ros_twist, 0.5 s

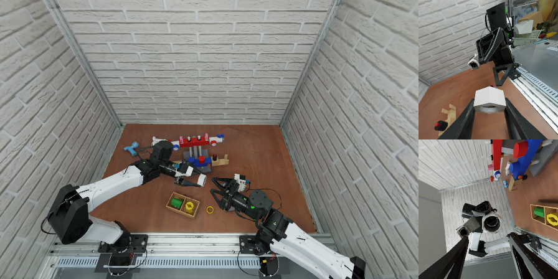R 157 -90 249, 56 83 -6, -23 8 -97, 66. L 191 -29 241, -25 -94 -25, -91 31 -27, 43. Camera -140 -73 889, 64 1 -77, 1 -100 0

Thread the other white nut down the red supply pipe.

right_twist: {linear: {x: -0.001, y: 0.000, z: 0.000}, angular: {x: 0.00, y: 0.00, z: 0.00}}
right_gripper: {position: 0.066}
left_twist: {linear: {x: 0.000, y: -0.001, z: -0.001}, angular: {x: 0.00, y: -0.01, z: -0.01}}
left_gripper: {position: 0.000}
